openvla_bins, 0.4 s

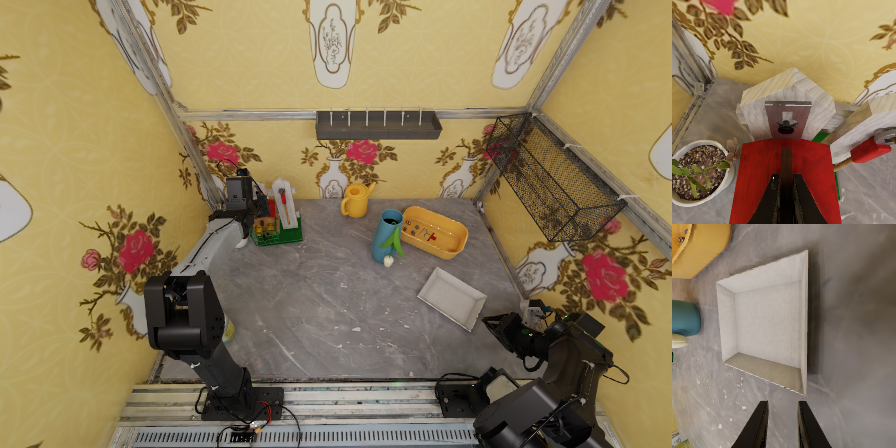R 428 279 694, -26 3 96, 60 79 14, 20. L -260 -68 821, -9 -25 96, 98 -18 5, 8. Camera 802, -1 -64 -77

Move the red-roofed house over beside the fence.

128 128 128 128 128 128 60 130 133 134 129 126 132 0
